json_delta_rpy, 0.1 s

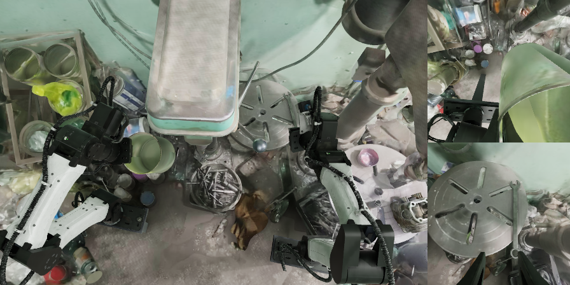R 362 -214 107, 62 27 -73, 40 -91 1, 38. L 152 268 189, 24 -8 -97, 19 -97 12, 4. Camera -70 -34 1041, 34 7 -94, 20 -98 0

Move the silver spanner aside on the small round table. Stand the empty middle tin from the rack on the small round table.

{"right": {"position": {"x": -23.5, "y": 4.7, "z": 7.8}, "rotation": {"roll": -0.6, "pitch": 2.0, "yaw": 2.1}}, "left": {"position": {"x": -6.4, "y": -10.5, "z": -1.1}, "rotation": {"roll": 0.6, "pitch": -0.2, "yaw": -7.3}, "grip": 0.00}}
